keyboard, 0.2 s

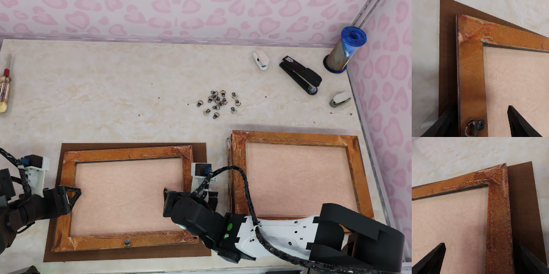R 13 820 238, -36 64 67, 92 38 13, 87. L -274 831 228, 39 76 52, 88 -47 1, 65. Camera 863, 8 90 43, 100 -9 0

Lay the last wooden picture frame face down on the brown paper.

R> f5 x1 L> a1 f2 x2
